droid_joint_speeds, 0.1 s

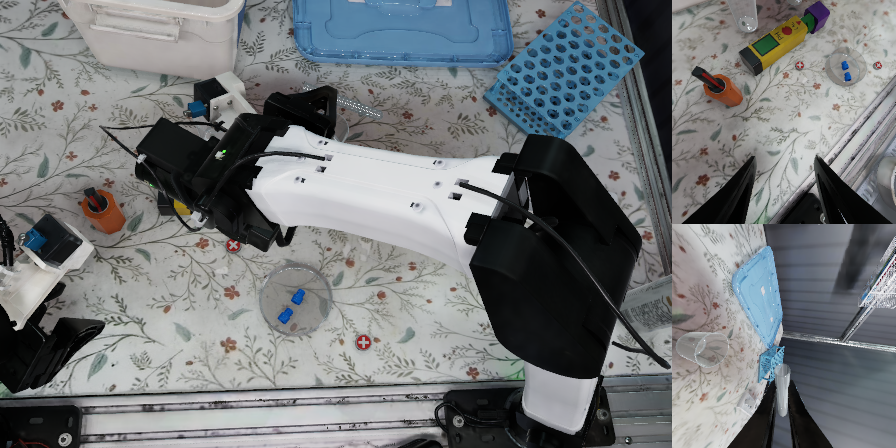R joints 59 116 85 -57 75 -3, 336 -60 164, 83 -49 -27, 25 -11 96, 12. L joints -25 27 25 -57 16 12, 123 200 99, 36 -47 -81, -68 -73 12, 58. Camera -1 3 694, 34 -12 -93, -4 -99 11

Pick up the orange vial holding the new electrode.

[-0.12, -0.43, -0.51, 0.36, 0.08, 0.44, 1.00, 1.56, 0.45, -0.16, -0.03, 1.09, 1.57, 0.38]
